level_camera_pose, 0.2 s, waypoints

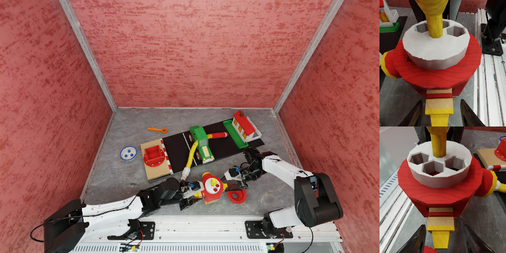R 171 781 287, -84 48 -24, -28 0 96, 47. L 46 778 244, 85 48 24, 27 1 -96, 47. Camera 886, 1 78 63, 100 -1 0
R543695322416548476472500596047 L512694311585548524527501404047

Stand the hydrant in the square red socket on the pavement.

R552684322416548475472501596031 L503691308576553538546497411047
